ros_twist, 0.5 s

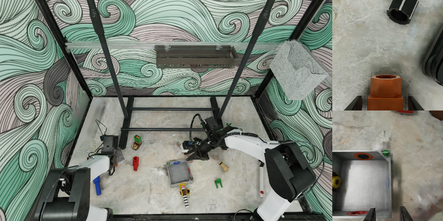R 276 -41 87, -12 69 -71, 98 17 0, 25. L 305 343 20, 44 24 -87, 47 -88 0, 52. Camera -52 74 844, 63 -1 -78, -1 -100 1

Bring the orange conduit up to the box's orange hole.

right_twist: {linear: {x: 0.000, y: 0.000, z: 0.000}, angular: {x: 0.00, y: 0.00, z: 0.00}}
right_gripper: {position: 0.025}
left_twist: {linear: {x: 0.000, y: -0.001, z: 0.001}, angular: {x: 0.02, y: -0.01, z: 0.03}}
left_gripper: {position: 0.052}
